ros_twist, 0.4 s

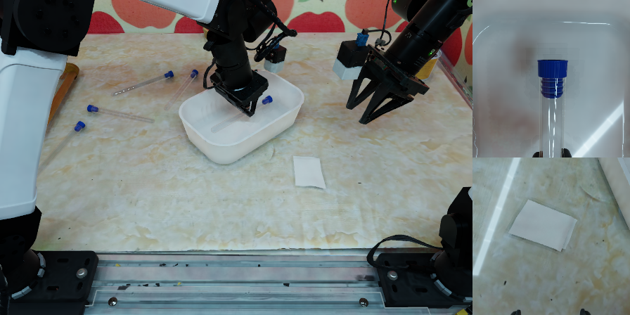R 243 -207 125, -15 47 -87, 95 31 1, 38. L 343 -20 44, 18 -23 -96, -76 -65 1, 13. Camera -198 2 483, 68 0 -74, 0 -100 0

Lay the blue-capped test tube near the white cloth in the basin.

right_twist: {linear: {x: -0.001, y: 0.000, z: -0.001}, angular: {x: 0.00, y: 0.00, z: 0.00}}
right_gripper: {position: 0.038}
left_twist: {linear: {x: 0.001, y: 0.004, z: -0.019}, angular: {x: -0.01, y: 0.00, z: -0.01}}
left_gripper: {position: 0.000}
